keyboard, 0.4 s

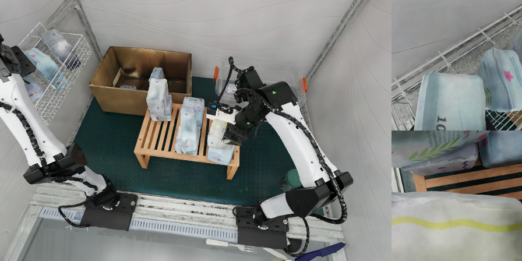R 121 597 370, -38 92 12, 29 0 96, 75. L -498 410 445, -56 62 54, 68 -2 73, 49. Camera 879, 2 85 53, 100 -3 0

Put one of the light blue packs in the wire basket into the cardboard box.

R> d2 r15 w4 i1 e1 j3 x10 L> d13 r38 s7 i6 e1 j8 x11
